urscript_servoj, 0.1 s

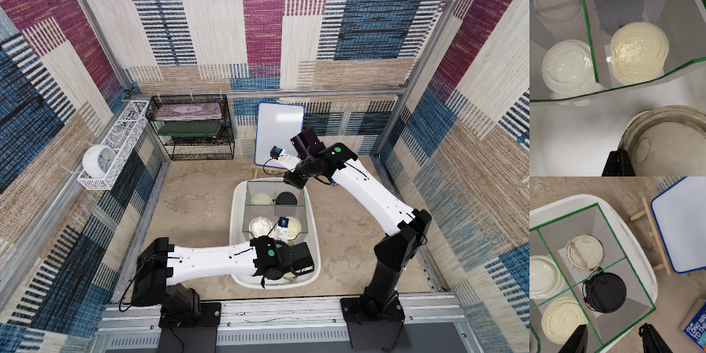R joints 35 102 113 -65 -1 -25, 369 -45 285, 45 35 -82, 81 -54 22, 39. L joints -79 90 70 -56 -35 -58, 159 8 160, 58 -9 -81, -26 -96 -8, 3. Camera -138 43 891, 64 0 -77, -3 -100 -2
servoj([0.6184, 1.7868, 1.9759, -1.1359, -0.0171, -0.4300]) # right
rq_move(148) # right
servoj([-1.3731, 1.5641, 1.2298, -0.9823, -0.6067, -1.0072]) # left
rq_move(247) # left

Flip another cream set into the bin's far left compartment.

servoj([0.5931, 1.8017, 2.0315, -1.1745, -0.0996, -0.3724]) # right
rq_move(147) # right
servoj([-1.3748, 1.4521, 1.3302, -0.9640, -0.6889, -0.9967]) # left
rq_move(255) # left
